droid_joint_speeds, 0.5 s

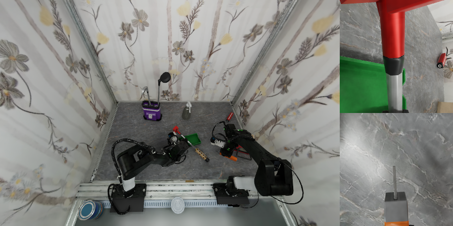R joints 1 77 49 -62 0 -51, 202 -302 77, -3 0 -100, 79 -61 -2, 17. L joints -60 104 43 33 -27 -80, 292 -50 94, 78 -46 -42, 11 -56 82, 10. Camera -112 73 897, 63 -2 -78, -1 -100 1

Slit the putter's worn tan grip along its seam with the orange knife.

[-0.12, -0.02, -0.33, 0.48, -0.29, -0.09, 1.00, 0.00, -0.02, -0.03, 0.01, -0.01, 0.00, 1.00]
